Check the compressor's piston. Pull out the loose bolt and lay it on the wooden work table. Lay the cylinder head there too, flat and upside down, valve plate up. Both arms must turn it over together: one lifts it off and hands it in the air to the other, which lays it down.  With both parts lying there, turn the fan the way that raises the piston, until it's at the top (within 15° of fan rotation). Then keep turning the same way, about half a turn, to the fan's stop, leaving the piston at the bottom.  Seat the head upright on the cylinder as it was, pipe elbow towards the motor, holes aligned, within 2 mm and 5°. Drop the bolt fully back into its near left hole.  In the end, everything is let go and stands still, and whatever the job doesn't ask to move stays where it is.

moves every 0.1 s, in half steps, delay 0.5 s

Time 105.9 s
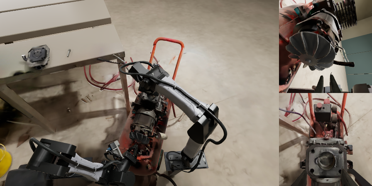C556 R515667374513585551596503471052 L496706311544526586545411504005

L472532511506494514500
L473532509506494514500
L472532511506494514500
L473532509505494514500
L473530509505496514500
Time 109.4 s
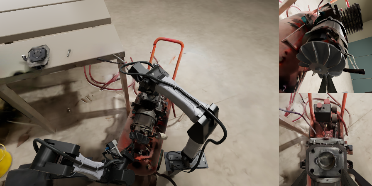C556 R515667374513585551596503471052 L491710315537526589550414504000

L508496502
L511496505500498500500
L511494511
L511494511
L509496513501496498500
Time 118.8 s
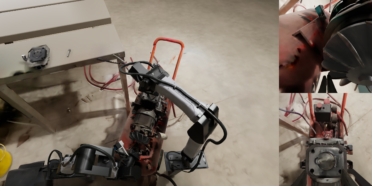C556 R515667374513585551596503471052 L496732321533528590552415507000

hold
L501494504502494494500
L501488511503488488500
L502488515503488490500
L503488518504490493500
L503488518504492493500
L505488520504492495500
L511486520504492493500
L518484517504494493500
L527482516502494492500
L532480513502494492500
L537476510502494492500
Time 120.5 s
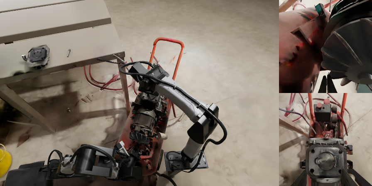C556 R515667374513585551596503471052 L498732320533528590551414508000

L528460512504492487500
L531454515504492485500
L530456519504492487500
L530450521503492488500
L530446521505492489500
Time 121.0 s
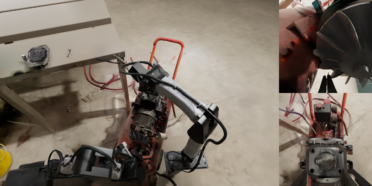C556 R515667374513585551596503471052 L502731319533528590552415508000

L527448522503492488500
L530442521504490487500
L530436521504490487500
L529436523505490483500
L525432521505490483500
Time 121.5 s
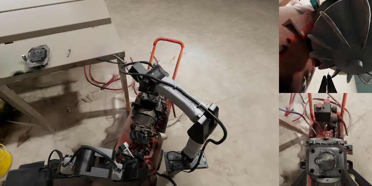C556 R515667374513585551596503471052 L504730319533528590551414508000

L520430524505488483500
L520432524506488485500
L517426528507486483500
L513426528509486484500
L512428530509486484500
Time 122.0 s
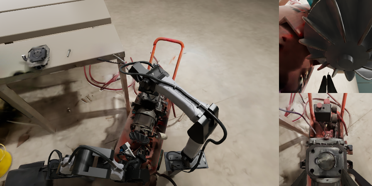C556 R515667374513585551596503471052 L506729318533529590552415508000

L509426536508484486500
L506424537510484488500
L506428539510484486500
L501426542510482486500
L497424541511482489500
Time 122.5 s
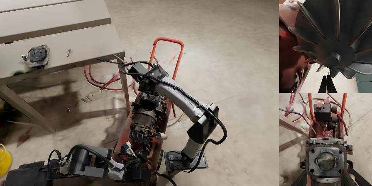C556 R515667374513585551596503471052 L507725317534529589552415508000

L496426538510482488500
L491426541511480489500
L486426542511480489500
L486432542511480489500
L486438542511480489500
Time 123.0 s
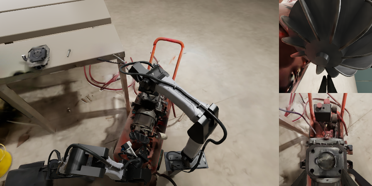C556 R515667374513585551596503471052 L508722317535530589552415508000

L487444540511480489500
L487446540511480489500
L487446540511480489500
L500500500500500500500
hold
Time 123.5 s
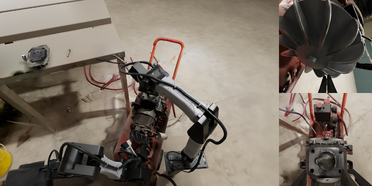C556 R515667374513585551596503471052 L508719317535530589552415508000

L498498501
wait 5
L499498504505492495500
L499498510508484492500
L502496515508484492500
L502496517508488494500
L503496519505492497500
L502498521503492497500
L502490523503492497500
L501480525505490497500
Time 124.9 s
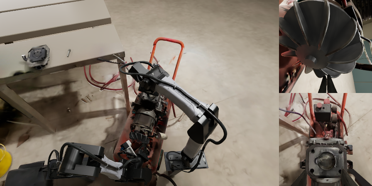C556 R515667374513585551596503471052 L508719317533527590550414508000

L501474527505490495500
L502468532506490493500
L499462533505490495500
L495456534505490495500
L495454534505488495500
L488448534506488493500
L486446536506488493500
L486450536506488493500
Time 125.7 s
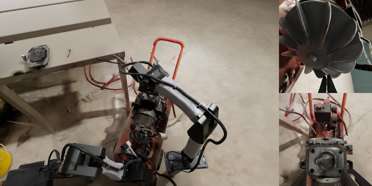C556 R515667374513585551596503471052 L508719317533527591549413508000

L481450538507488496500
L477450539507488496500
L474448543507486498500
L471450544507486498500
L467452545509486498500
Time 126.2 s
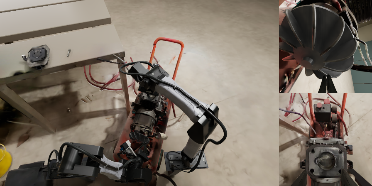C556 R515667374513585551596503471052 L507716317533527590549413508000

L464454546509484498500
L460458547509484498500
L458460547511482499500
L454462545510482501500
L454466547510482501500
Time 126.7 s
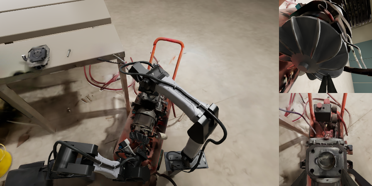C556 R515667374513585551596503471052 L505713318535528590550414508000

L452470547510484501500
L452474547510484501500
L460476547510482503500
L458480547510482503500
L456482548510482503500
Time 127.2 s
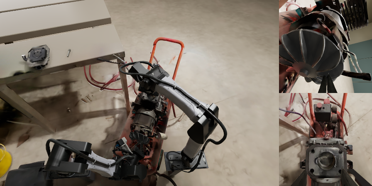C556 R515667374513585551596503471052 L502711319535529589549413508000

L456484546510482503500
L456486548511482505500
L453490549509482505500
L458490548509482505500
L454494545509482507500
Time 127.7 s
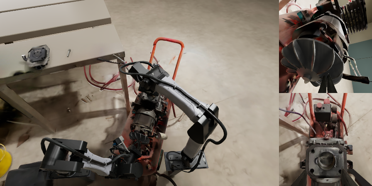C556 R515667374513585551596503471052 L499710320536529589549413508000

L453496543509482507500
L455496544509482507500
L458498540509484505500
L460498541507484504500
L460500541509484507500
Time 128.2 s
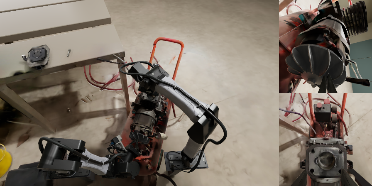C556 R515667374513585551596503471052 L496711321536528589548413508000

L460502539509484507500
L458508538509484507500
L456510540508484508500
L456510540508482510500
L458510540509482513500
